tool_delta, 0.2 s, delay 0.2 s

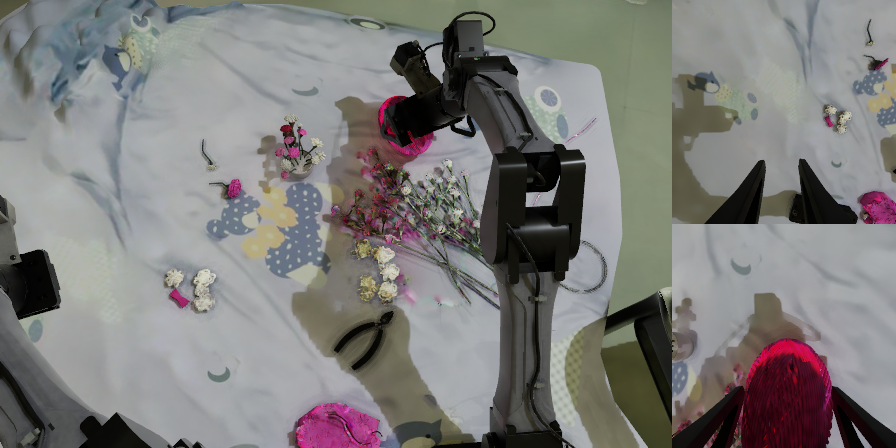R 123 841 601, -41 85 32, 81 19 55, 91. L -371 684 238, -11 94 34, 95 0 32, 36. Camera 886, 0 90 43, 100 0 0

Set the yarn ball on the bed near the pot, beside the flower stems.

R492492506505497501501 L500500500500500500501
